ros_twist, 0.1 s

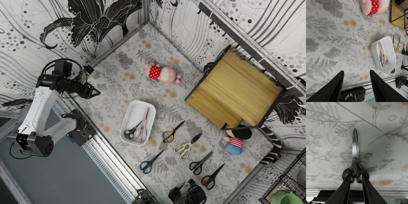R 141 -342 15, -14 -1 -99, 3 -100 0, 28. L 198 354 163, 45 -32 -83, 14 -90 42, 58. Camera 272 -18 997, 13 14 -98, 74 -68 0

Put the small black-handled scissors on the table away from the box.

right_twist: {linear: {x: 0.024, y: -0.004, z: 0.081}, angular: {x: 0.01, y: -0.12, z: -0.02}}
right_gripper: {position: 0.028}
left_twist: {linear: {x: 0.000, y: 0.000, z: 0.000}, angular: {x: 0.00, y: 0.00, z: 0.00}}
left_gripper: {position: 0.059}
